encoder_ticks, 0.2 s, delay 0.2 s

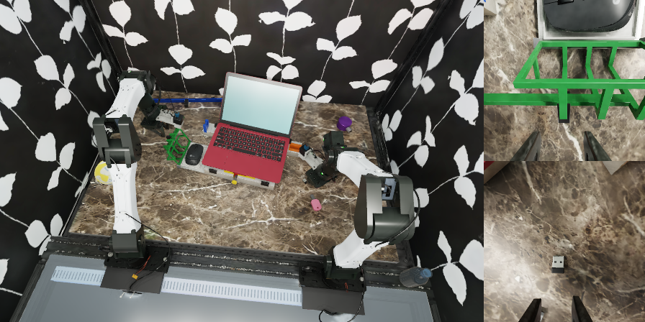R joints 4 93 55 -38 -9 -35, 319 -252 52, 21 18 -96, 64 -77 0, 26. L joints 6 139 131 -85 12 106, 456 318 89, -3 -23 -97, -99 16 -1, 36. Camera -175 -28 909, 54 4 -84, 9 -100 2
2098,3111,2676,1612,1942,1655,26,2121,3625,3539,1075,2187,3258,36

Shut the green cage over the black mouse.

2098,3111,2677,1612,1942,1656,27,2113,3612,3476,1129,2189,3250,36
